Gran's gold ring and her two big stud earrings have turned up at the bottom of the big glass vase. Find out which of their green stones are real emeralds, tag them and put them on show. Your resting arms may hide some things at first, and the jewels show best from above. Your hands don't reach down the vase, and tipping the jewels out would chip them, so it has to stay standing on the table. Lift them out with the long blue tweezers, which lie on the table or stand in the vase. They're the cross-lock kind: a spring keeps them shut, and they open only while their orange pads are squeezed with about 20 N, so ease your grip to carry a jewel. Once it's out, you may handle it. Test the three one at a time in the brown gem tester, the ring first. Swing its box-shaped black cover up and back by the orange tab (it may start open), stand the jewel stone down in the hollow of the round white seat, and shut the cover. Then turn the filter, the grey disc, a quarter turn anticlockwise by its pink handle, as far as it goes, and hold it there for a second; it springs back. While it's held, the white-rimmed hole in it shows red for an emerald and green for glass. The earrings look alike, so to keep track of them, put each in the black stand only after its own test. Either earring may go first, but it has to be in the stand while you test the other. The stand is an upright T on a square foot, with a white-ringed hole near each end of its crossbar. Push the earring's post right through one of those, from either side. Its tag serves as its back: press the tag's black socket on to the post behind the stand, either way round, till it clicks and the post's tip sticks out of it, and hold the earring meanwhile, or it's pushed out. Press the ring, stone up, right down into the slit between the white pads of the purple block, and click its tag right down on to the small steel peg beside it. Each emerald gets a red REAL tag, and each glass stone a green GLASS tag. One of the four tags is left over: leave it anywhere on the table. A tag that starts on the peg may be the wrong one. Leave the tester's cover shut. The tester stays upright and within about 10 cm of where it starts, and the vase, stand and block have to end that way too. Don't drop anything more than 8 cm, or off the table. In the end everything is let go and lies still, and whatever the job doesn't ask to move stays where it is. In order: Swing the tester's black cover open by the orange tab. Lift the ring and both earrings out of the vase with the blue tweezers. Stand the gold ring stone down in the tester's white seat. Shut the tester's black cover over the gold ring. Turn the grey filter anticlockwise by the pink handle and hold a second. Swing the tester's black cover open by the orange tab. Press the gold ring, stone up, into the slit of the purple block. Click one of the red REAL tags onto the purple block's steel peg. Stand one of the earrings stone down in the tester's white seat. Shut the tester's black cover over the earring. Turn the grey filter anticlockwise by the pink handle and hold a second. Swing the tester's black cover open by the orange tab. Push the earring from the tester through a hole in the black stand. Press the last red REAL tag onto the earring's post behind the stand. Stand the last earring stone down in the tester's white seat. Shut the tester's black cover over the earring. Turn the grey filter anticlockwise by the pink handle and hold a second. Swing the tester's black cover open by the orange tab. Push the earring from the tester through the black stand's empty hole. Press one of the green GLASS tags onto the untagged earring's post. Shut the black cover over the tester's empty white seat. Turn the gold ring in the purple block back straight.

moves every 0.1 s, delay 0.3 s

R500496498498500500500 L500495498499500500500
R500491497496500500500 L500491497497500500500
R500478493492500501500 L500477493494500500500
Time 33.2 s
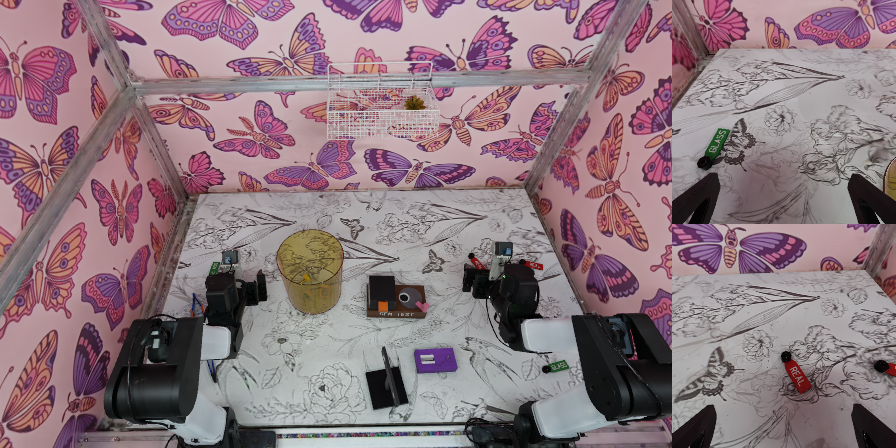C551 R587701378506544590600500494093 L431702376493543590600503506093

R500465492489500501500 L500462491492500499500
R498455484482500501500 L500447488488500499500
R496458472475500502500 L500445481482499499500
R493467457467499502500 L504454472475500499500
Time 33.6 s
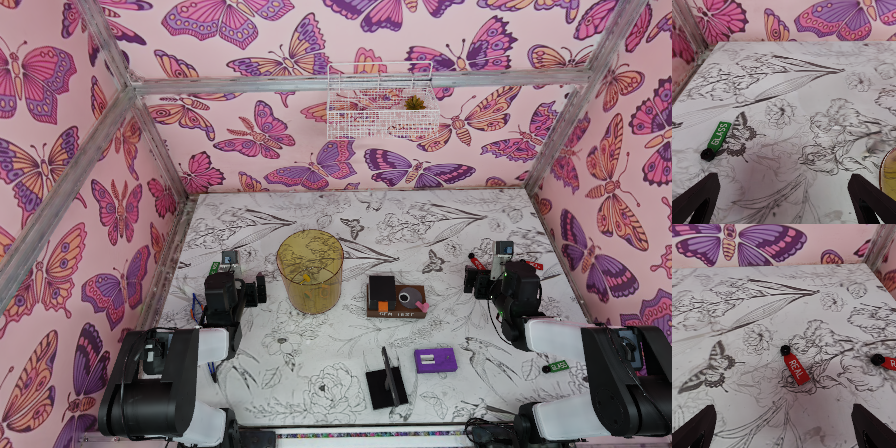C551 R587695377506548587600499494093 L431697374493547588600503506093

R489476444463498502500 L507465464470500498500
R485482434460497502500 L518478458468502499500
R483482427461496502500 L528484454468504499500
R486486433466497502500 L535492454471506499500
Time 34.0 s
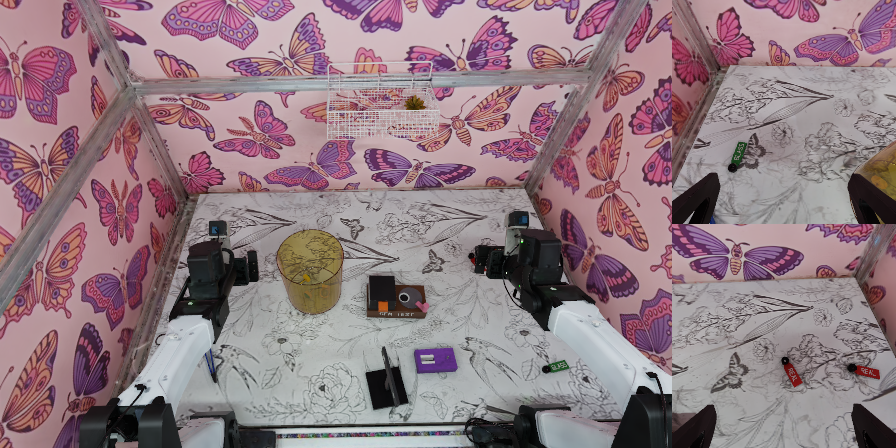C551 R587676374505559581600499494093 L431675373494552585600503506093

R489490441471498501500 L534496457475505500500
R492495450476499501500 L532502462478504501500
R494497462481499501500 L532502466480504501500
R496498472486500501500 L530497470483504501500
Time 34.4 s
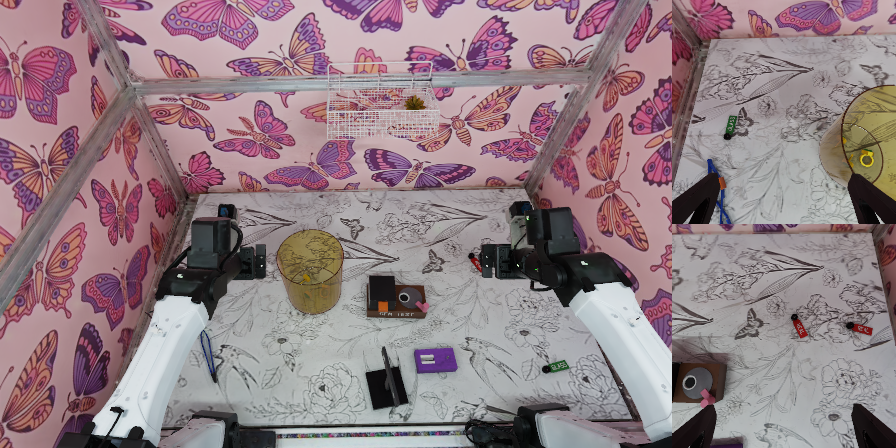C551 R581664357501581559600499499093 L443665363501573569600501497093

R497498479489500501500 L527494474486503501500
R496497485493500501500 L519494479490501501500
R497497490495500501500 L515495482492500501500
R497497494497500501500 L512495485493500501500
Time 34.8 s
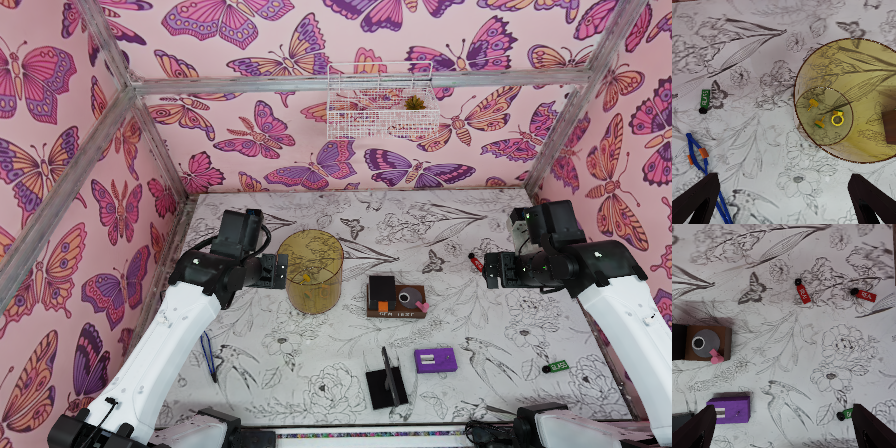C551 R580663349501589547600499500093 L455665355506584554599501488093

R498497496 L512493488494501501500
R497496498 L510493490495501501500
R497496498 L508494491496500501500
R498497499 L506494492
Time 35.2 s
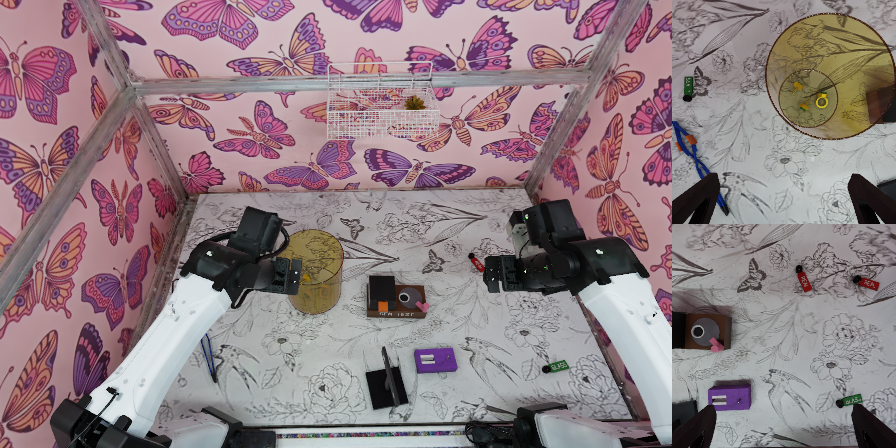C551 R580663347501590543600498500093 L460665351507587548599500486093

L505494493498500501500
L505493494498500500500
L506493494498500500500
L506493495
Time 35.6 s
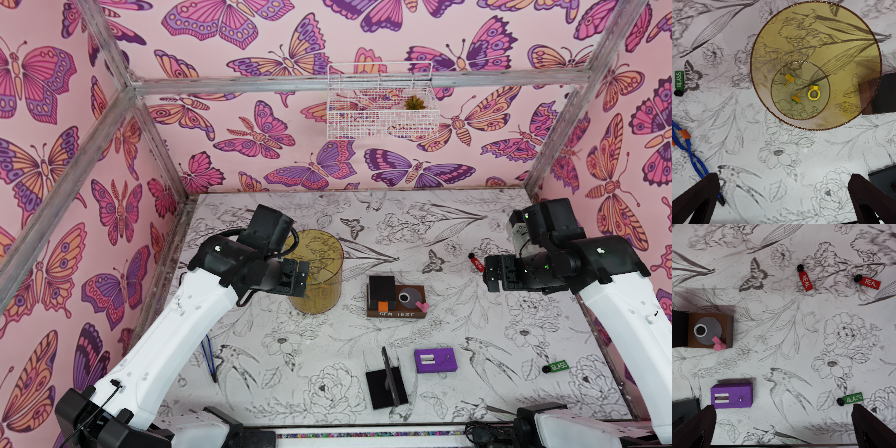C551 R580663346501590543600499500093 L464664348507589544599500484093

L504494496
L501495497
L500495498
L500494498
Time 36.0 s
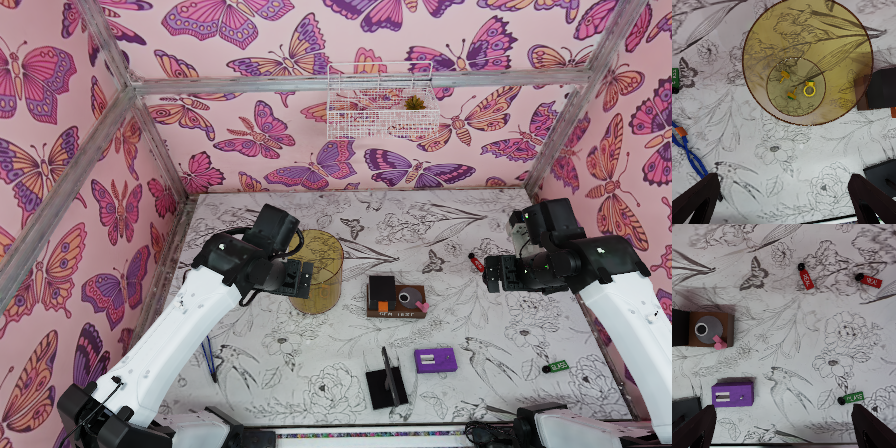C551 R579663346500591543600500500093 L466664347508590542599499483093

L500494499
L499495499
L499498499
hold
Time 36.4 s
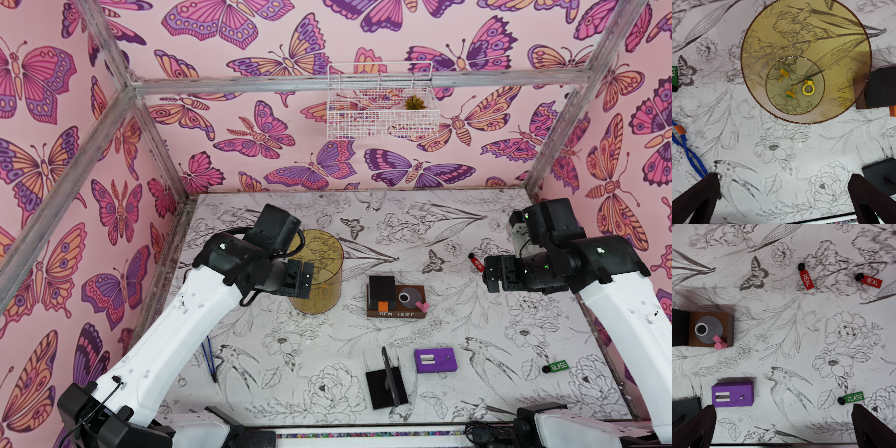C551 R579663346500591542600500500093 L466663347508590542599499484093

hold
hold
hold
R498495498501498500460 L494504502498499500461
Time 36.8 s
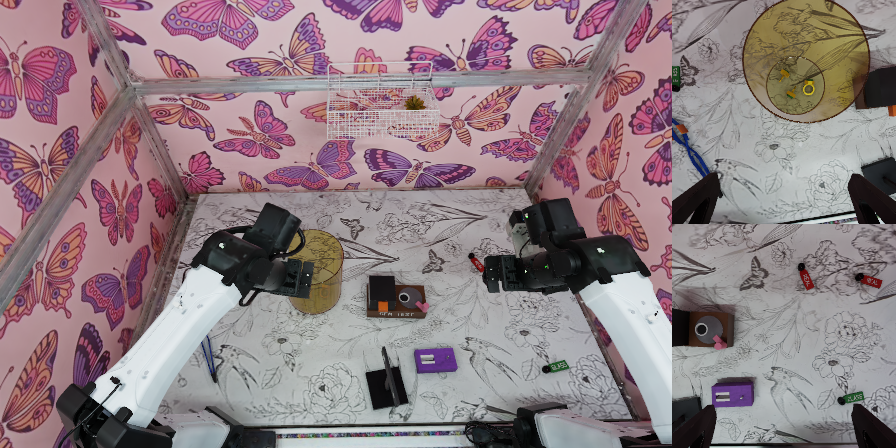C551 R579663346500591542600500500093 L466663347507590542599499484093

R496491495502496500460 L489508503496498500461
R493483490504493500460 L478517505492496499479
R490478484505490499460 L470525505488494498500
R490477482506489499460 L471528503487495498500
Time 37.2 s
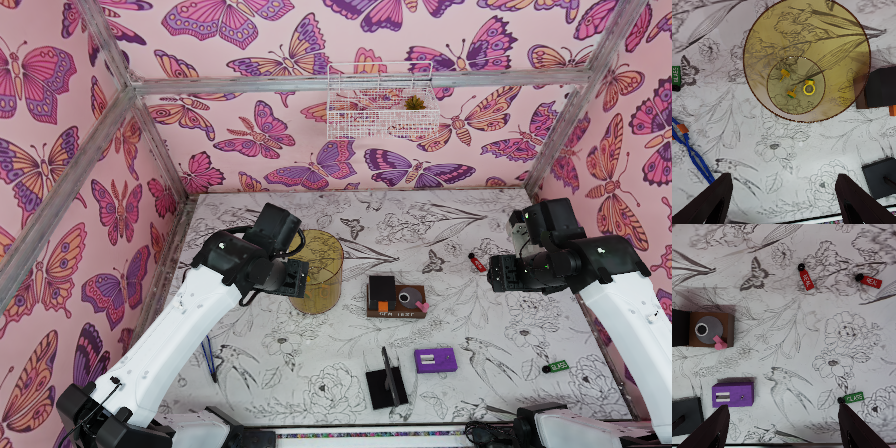C551 R579662346500590543600500501054 L465663347507591542599500485055

R489473479506487498474 L472533501485496498500
R489472477506485497492 L472534500484497497500
R487470475506483497500 L469535501484495497500
R492480480504488497500 L480527498488498497500
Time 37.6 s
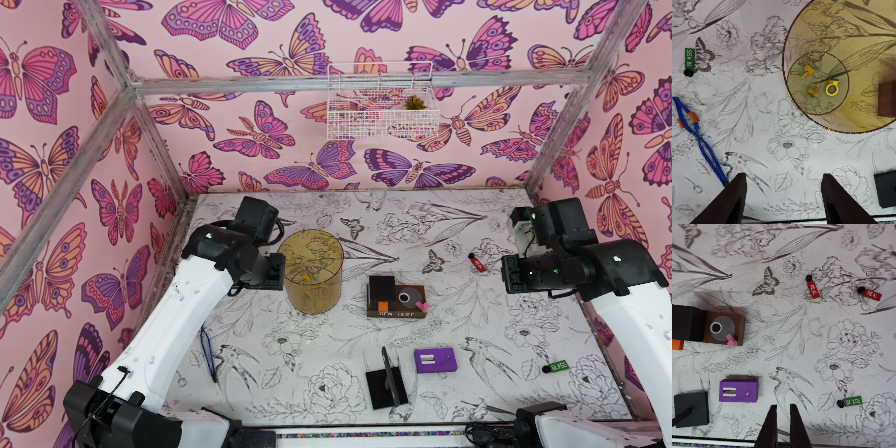C551 R577655343496587549600500508004 L455668350503593535600498495054

R491482480504487497500 L481526497488499497500
R489482480504486497500 L478527497487498496500
R487476478506484497500 L469532499485495496500
R491482483505488498500 L478526498488497496500
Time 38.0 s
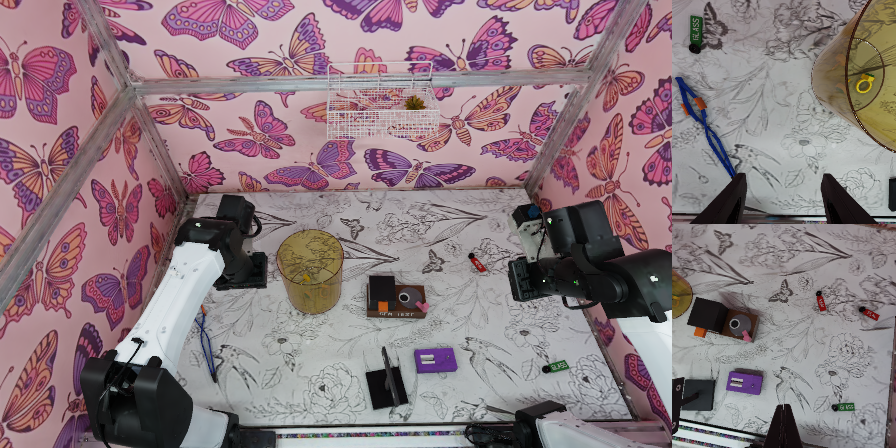C551 R573646338490583555598498521000 L445675352502597524600497504054

R491486485505488497500 L480523498489497496500
R489491488504487496500 L478523499488497495500
R484487487507484496500 L471527501486494495500
R483489491508484497500 L466529503485493495500
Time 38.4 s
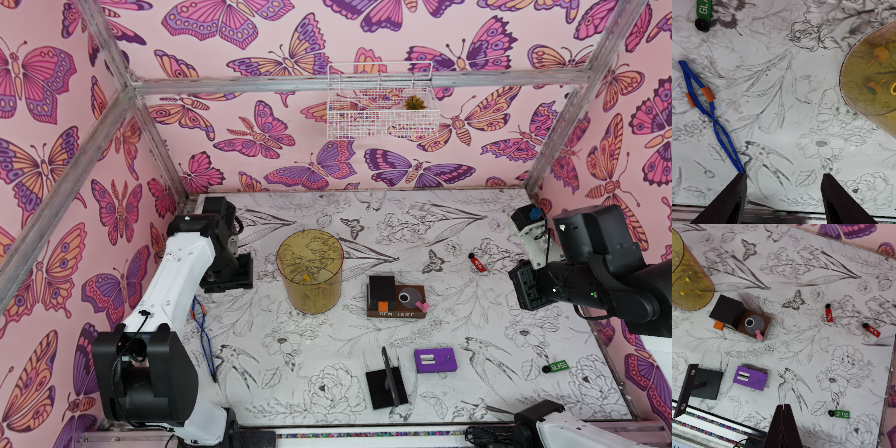C551 R569638332483579559594495534000 L436684353502599511599497511054

R483493494509484497500 L468528502486494495500
R483495499510485497500 L469526502486494495500
R481497502511485497500 L469526500486493495500
R479499503512485497500 L469526500485493495500
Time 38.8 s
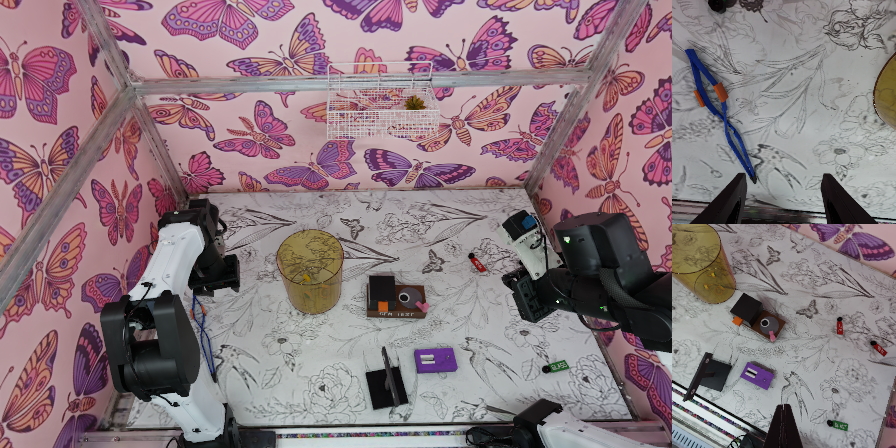C551 R563635329474577559587492548000 L426692355503600500598497520054

R478499506512485497500 L469526498485493495500
R477498507513484497500 L468526497484493495500
R476496507514483498500 L468527495483492495500
R478496506513484498500 L472523493484493495500
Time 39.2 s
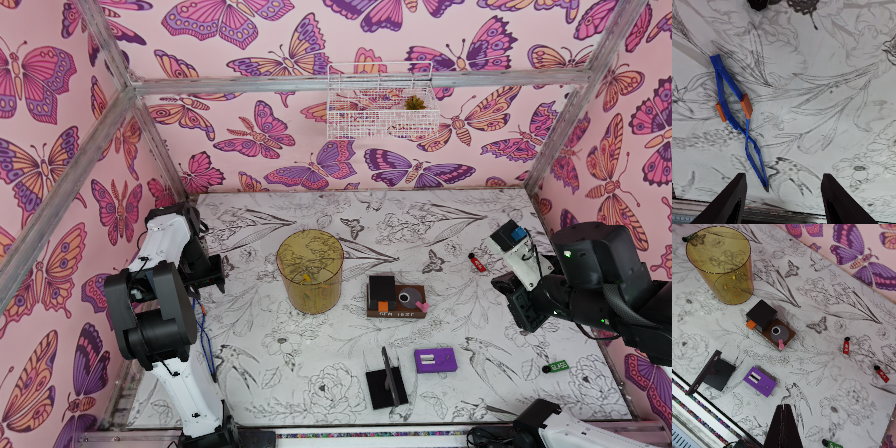C551 R557634327465572560578487561000 L415700359507599488595497530054

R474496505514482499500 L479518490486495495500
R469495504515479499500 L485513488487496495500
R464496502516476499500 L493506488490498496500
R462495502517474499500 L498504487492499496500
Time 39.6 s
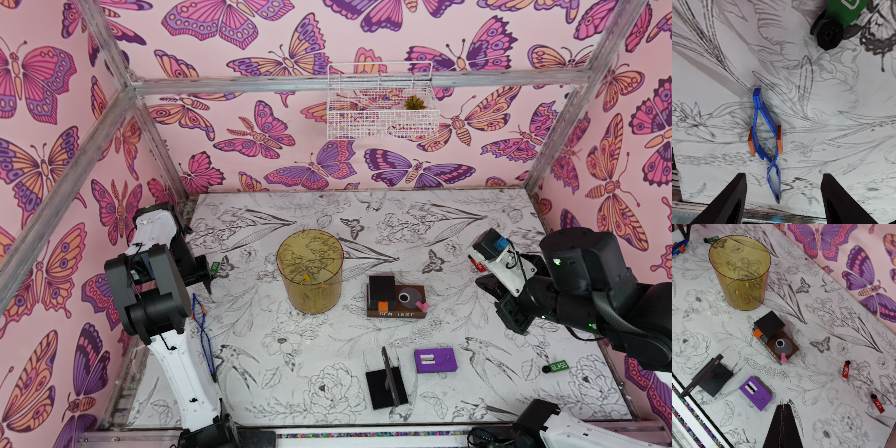C551 R551634328457567561566477571000 L402710362511596476592499539054

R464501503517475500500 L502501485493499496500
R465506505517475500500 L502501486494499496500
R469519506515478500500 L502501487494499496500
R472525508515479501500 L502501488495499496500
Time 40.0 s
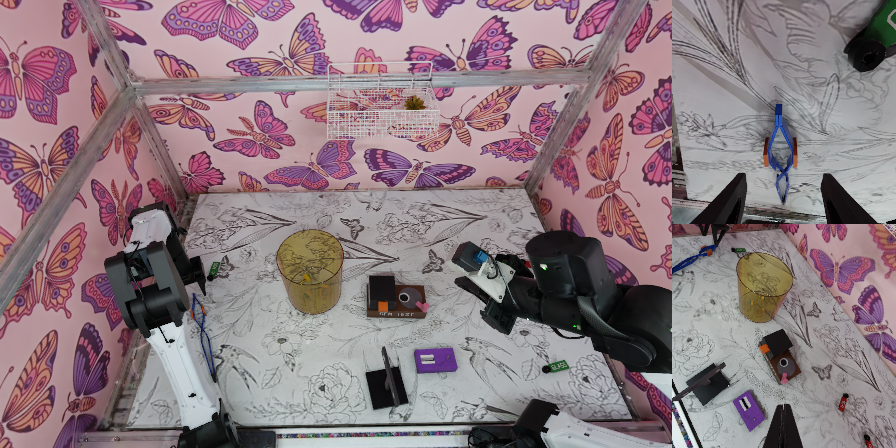C551 R541635328445561557548467581000 L400711362512595473591500541054

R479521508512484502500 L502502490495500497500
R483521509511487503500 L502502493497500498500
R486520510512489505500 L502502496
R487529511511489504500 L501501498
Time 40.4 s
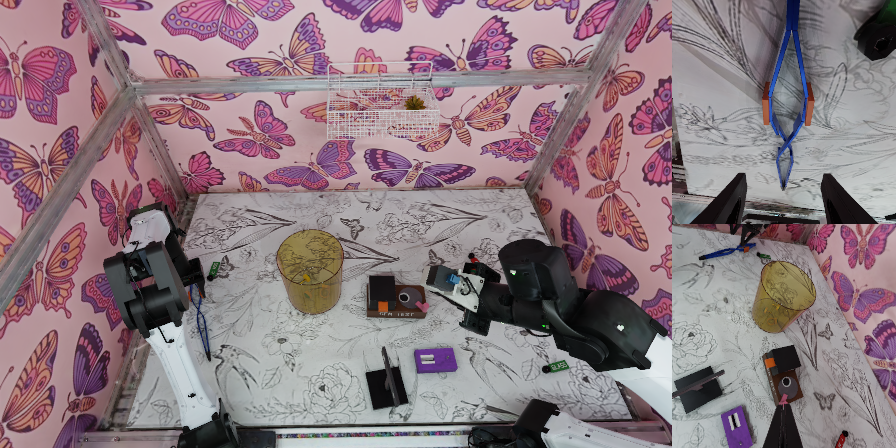C551 R534645329438560550532461586000 L400711360513595470591500542054

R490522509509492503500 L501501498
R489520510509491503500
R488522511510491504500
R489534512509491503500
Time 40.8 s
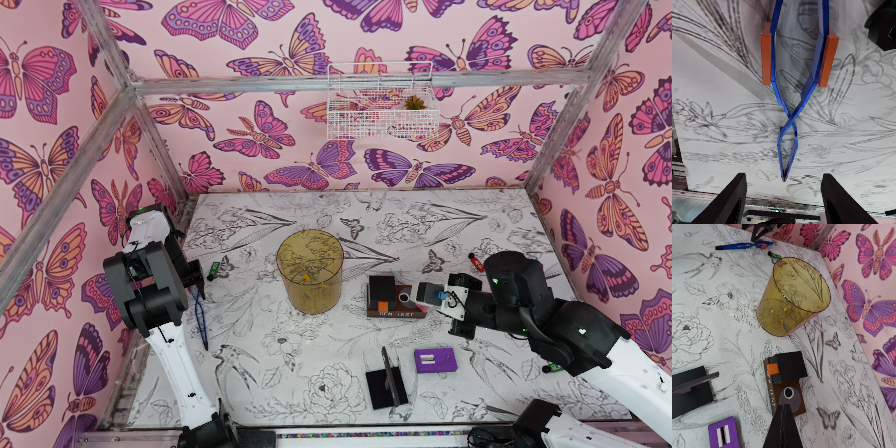C551 R531658332433558547523456587000 L400711359514594469591500541054

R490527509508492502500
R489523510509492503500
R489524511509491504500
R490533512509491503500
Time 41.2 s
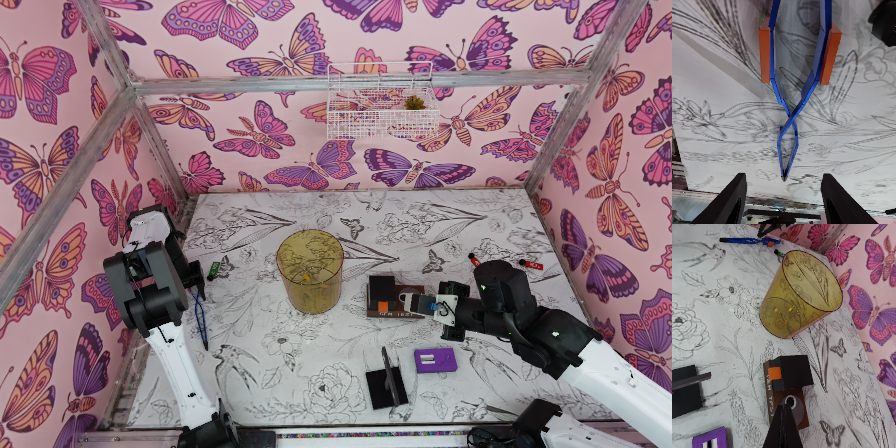C551 R530667334430556545519453586000 L401712359515594468591500541054

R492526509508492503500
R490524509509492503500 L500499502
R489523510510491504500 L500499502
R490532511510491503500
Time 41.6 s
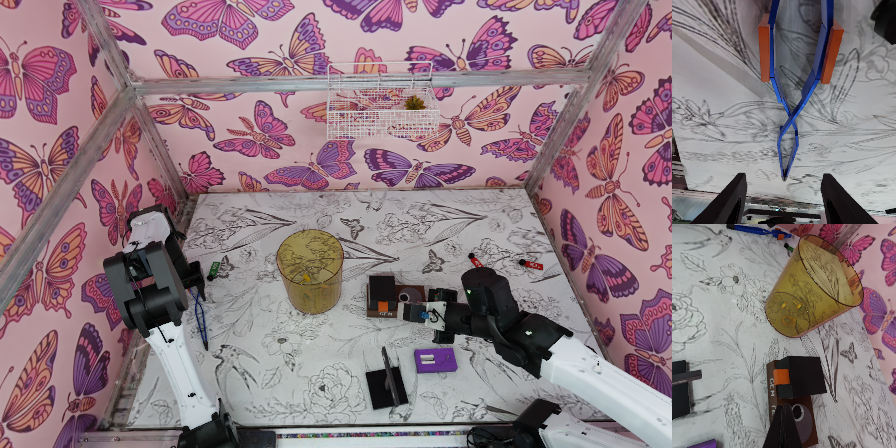C551 R528681337428556541512452587000 L401712358515593468591500541054

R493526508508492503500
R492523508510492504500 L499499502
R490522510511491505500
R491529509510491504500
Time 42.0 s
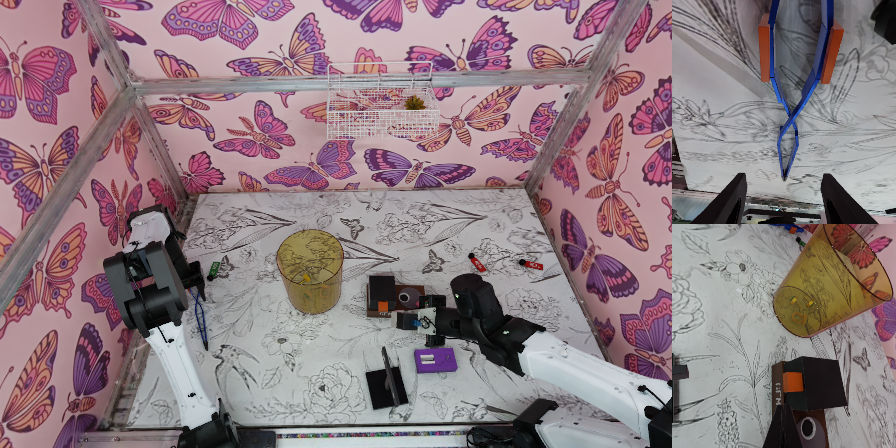C551 R526691339426555539507449586000 L401712358515593468591500541054

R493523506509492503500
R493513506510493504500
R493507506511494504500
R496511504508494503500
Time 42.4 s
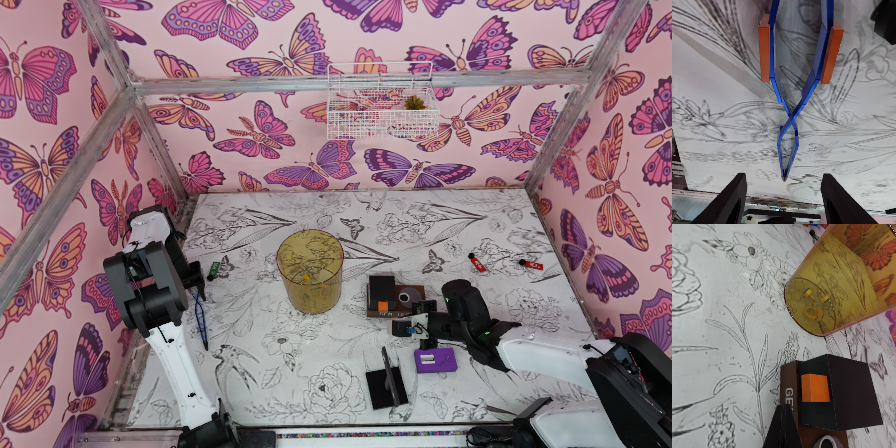C551 R524703342424554535502447585000 L401712358515593468591500541054

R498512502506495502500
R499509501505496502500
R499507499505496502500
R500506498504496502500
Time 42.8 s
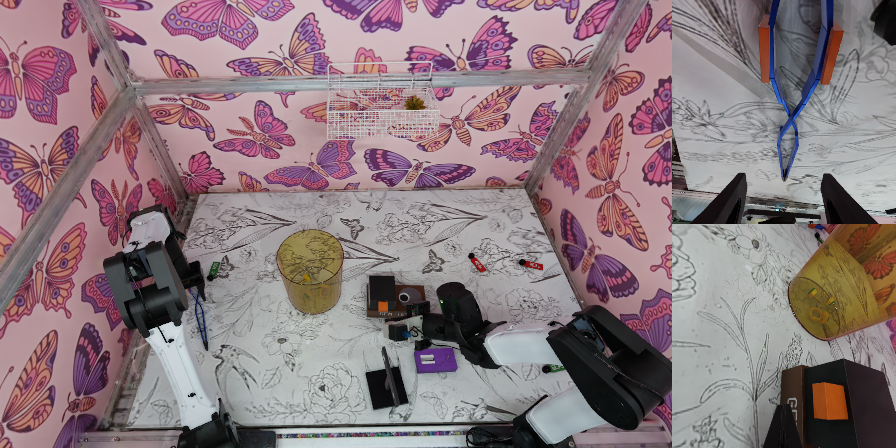C551 R522708344421551534498443582000 L401712359515593468591500541054

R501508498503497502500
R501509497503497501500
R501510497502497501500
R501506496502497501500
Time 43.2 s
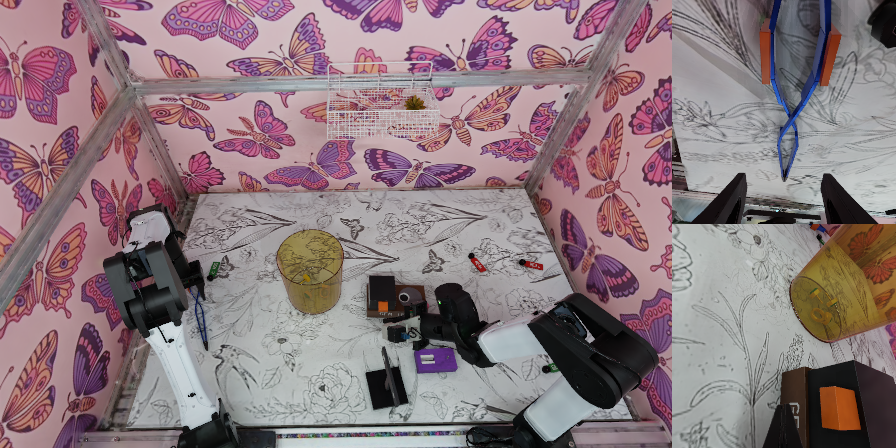C551 R521710345420549534497440580000 L400712359514594468591500541054

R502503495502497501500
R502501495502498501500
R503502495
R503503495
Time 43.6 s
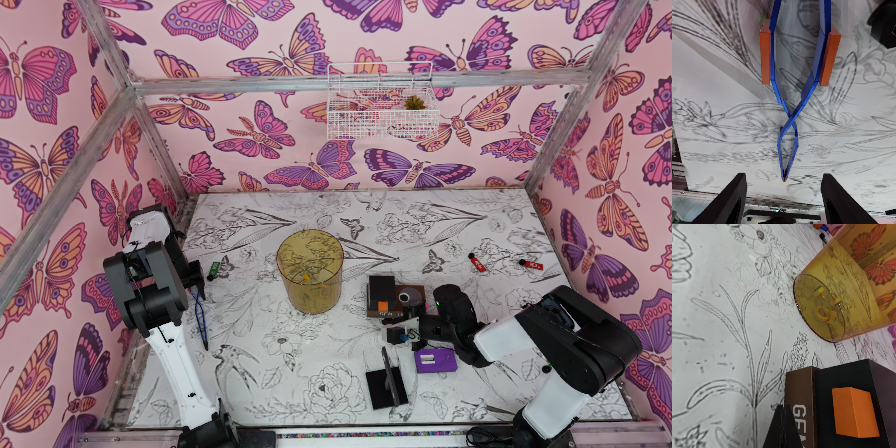C551 R520712346419549534497439580000 L400712359514594468591500541054

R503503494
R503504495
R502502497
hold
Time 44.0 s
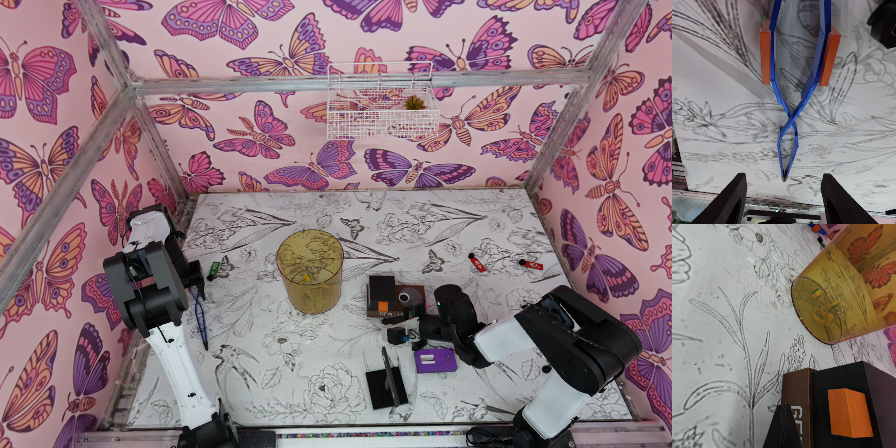C551 R520712346419548534496438579000 L400712359514594468591500541054

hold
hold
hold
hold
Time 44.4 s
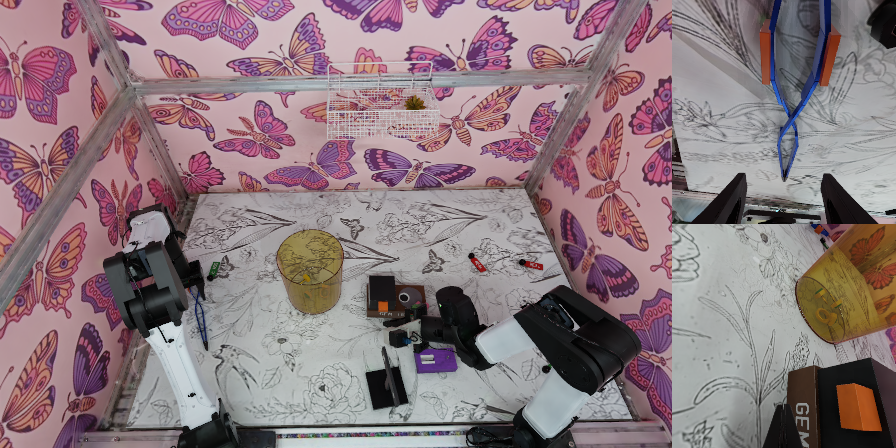C551 R521713345418547533496438578000 L400712359514594468591500541054

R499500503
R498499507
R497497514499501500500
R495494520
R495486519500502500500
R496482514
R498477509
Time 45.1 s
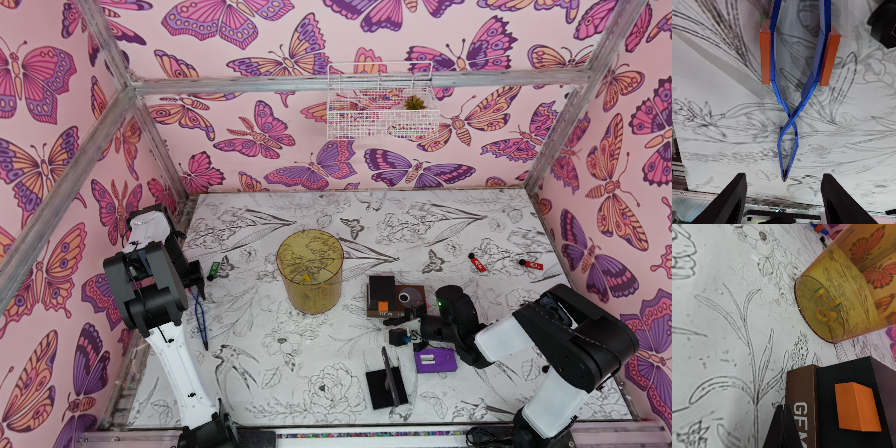C551 R521712347418547533496438578000 L400712359514594468591500541054

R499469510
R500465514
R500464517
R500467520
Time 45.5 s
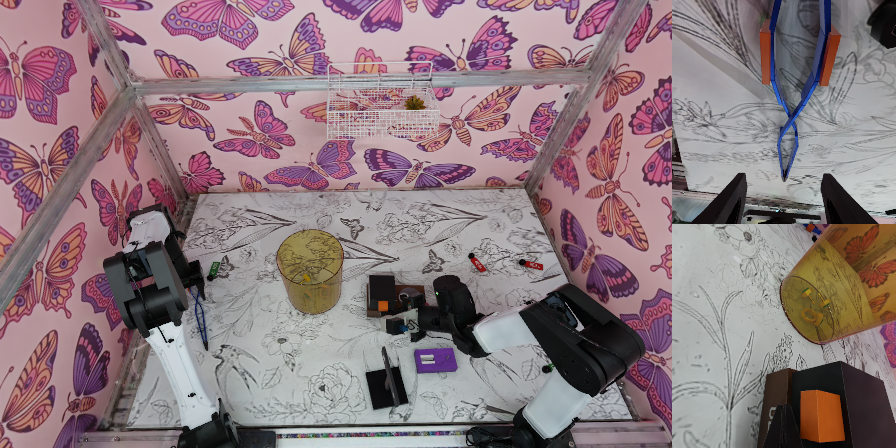C551 R520709350419548534497439579000 L400712359514594468591500541054

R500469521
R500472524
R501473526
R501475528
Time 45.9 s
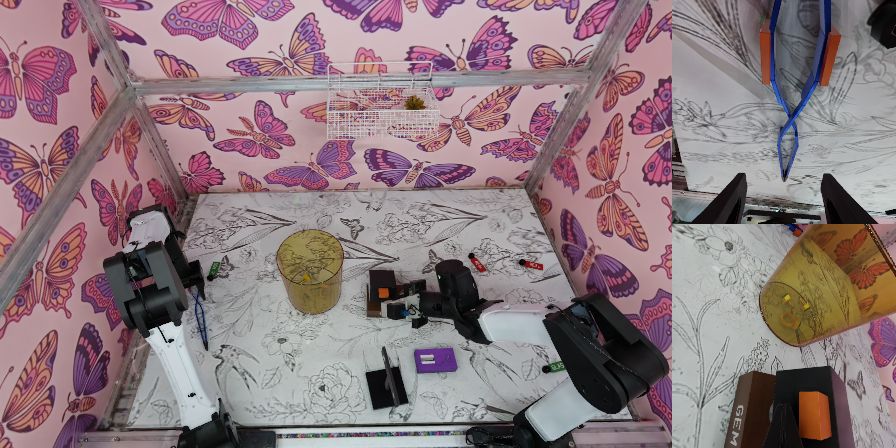C551 R520700355419548534497439579000 L400712359514594468591500541054

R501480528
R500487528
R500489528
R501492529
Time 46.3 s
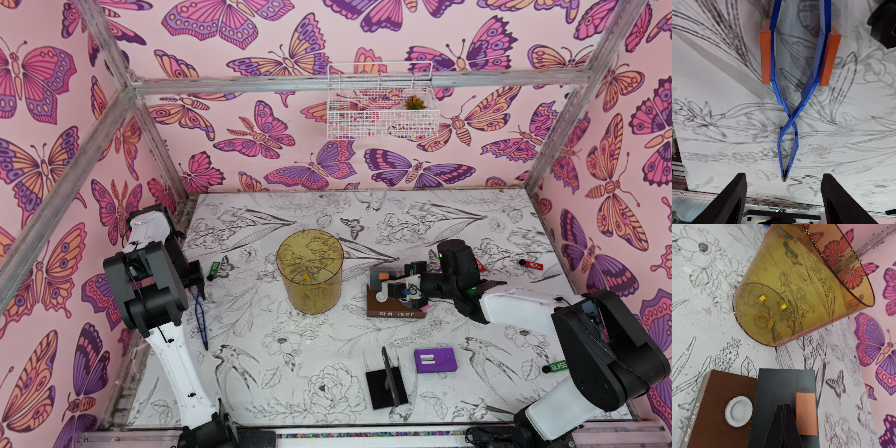C551 R520693364419547535498438578000 L400712359514594468591500541054

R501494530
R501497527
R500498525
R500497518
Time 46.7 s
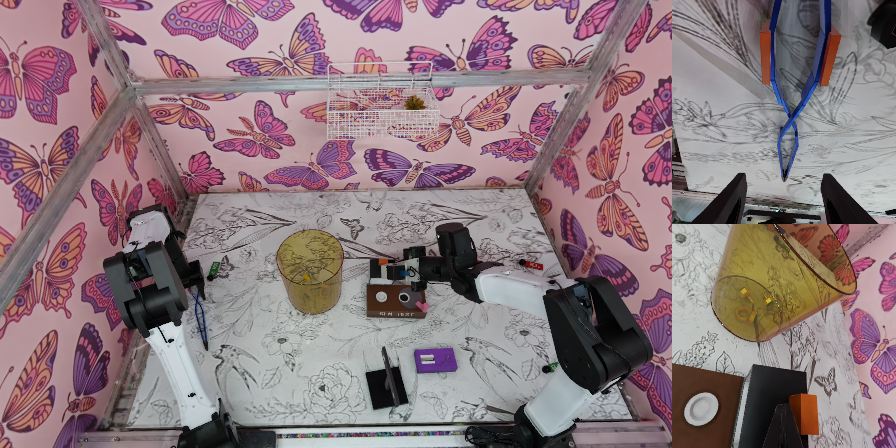C551 R521691373419548534498439579000 L400712359514594468591500541054

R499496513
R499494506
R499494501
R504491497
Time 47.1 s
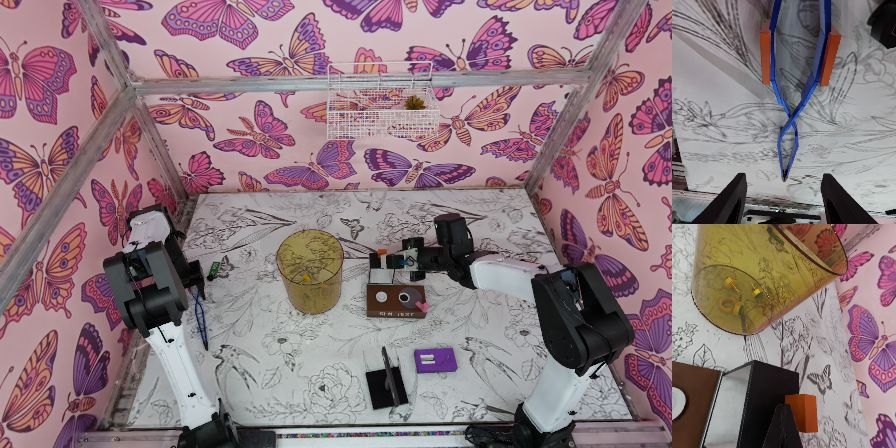C551 R521693380419548534498439579000 L400712359514594468591500541054

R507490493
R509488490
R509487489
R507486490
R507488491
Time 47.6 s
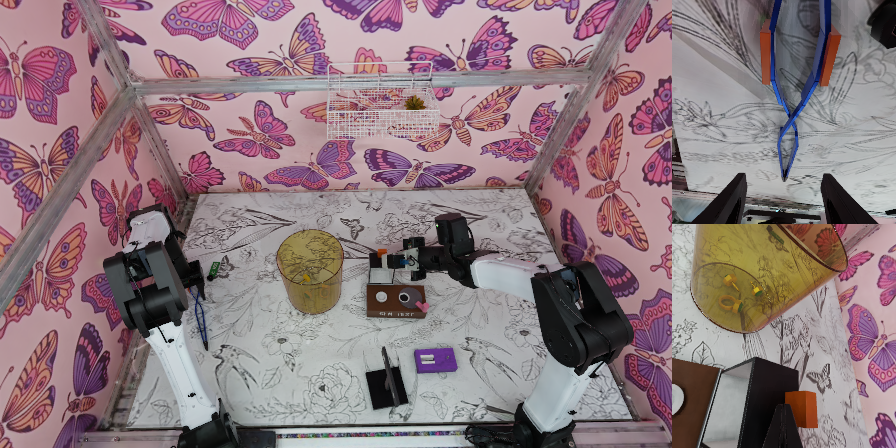C551 R522693379419548534498439579000 L400712359514594468591500541054

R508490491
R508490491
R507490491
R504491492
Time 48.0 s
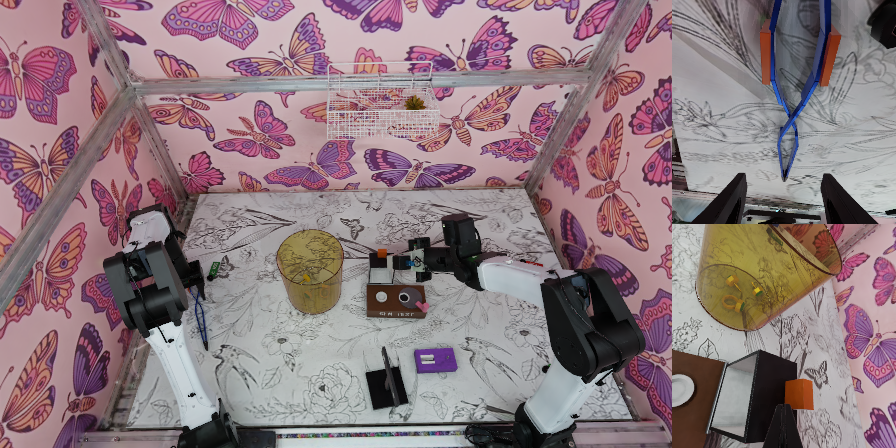C551 R525690378419547535498438579000 L400712359514594468591500541054

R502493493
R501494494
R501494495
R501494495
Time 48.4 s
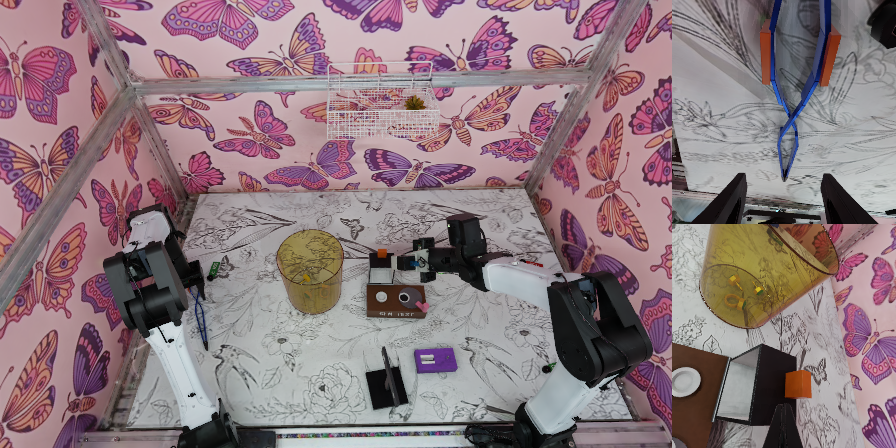C551 R526689377419547535498438579000 L400712359514594468591500541054

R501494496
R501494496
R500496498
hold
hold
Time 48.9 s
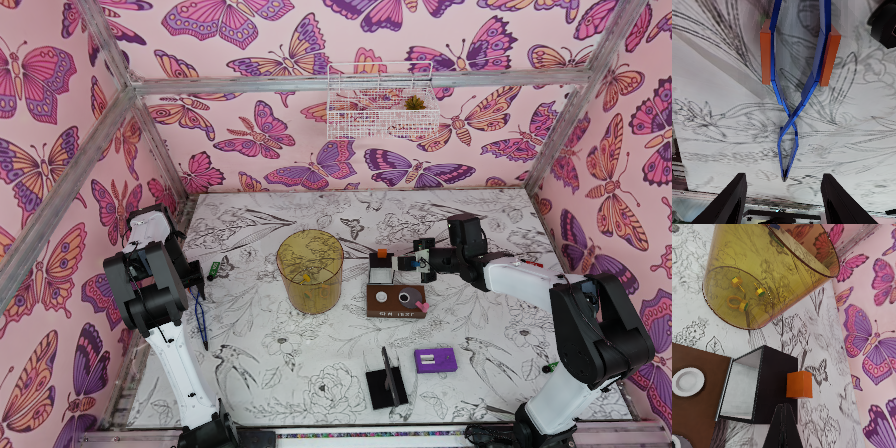C551 R527688376419547535498438579000 L400712359514594468591500541054

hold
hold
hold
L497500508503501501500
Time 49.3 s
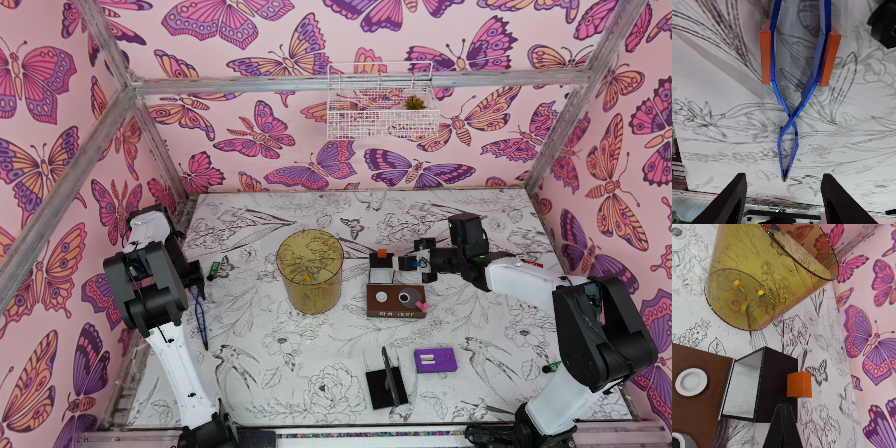C551 R527688375419548534497439579000 L400712359514594468591500541054

L494500517506501502500
L491500527509502503500
L490502530510502504500
L491506528508502503500
L493507523507502503500
L495507520505502502500
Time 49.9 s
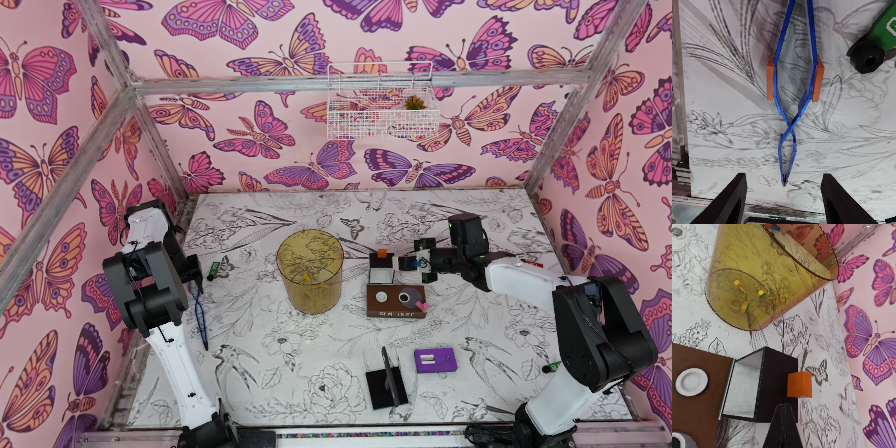C551 R527688375419548534497439579000 L398710364512596475591500541054

L497506516505503502500
L497506515504503502500
L498506513504502501500
L498506514504502501500
